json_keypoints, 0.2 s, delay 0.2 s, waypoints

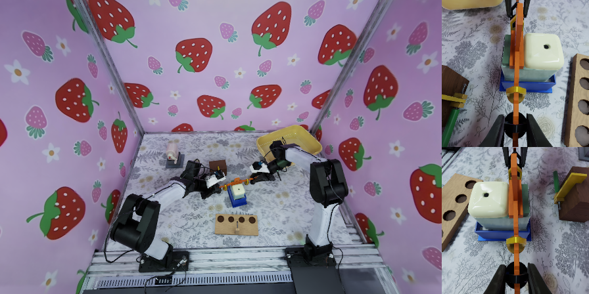R 336 -106 100, -17 75 -64, 97 23 1, 23. L 288 78 98, 20 -73 -65, -97 -26 -1, 22. Camera -128 76 911, 64 -2 -77, -3 -100 0
{"right": {"points": [355.9, -196.5, 175.8, 314.8, -110.9, 99.3, 356.2, -101.2, 99.8]}, "left": {"points": [264.3, 165.3, 176.7, 267.7, 72.3, 98.1, 308.7, 83.2, 98.4]}}

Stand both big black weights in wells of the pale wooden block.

{"right": {"points": [359.1, -194.9, 186.7, 319.9, -110.2, 109.6, 351.1, -101.9, 109.6]}, "left": {"points": [264.3, 166.6, 185.3, 271.9, 73.4, 108.2, 304.4, 82.1, 108.3]}}
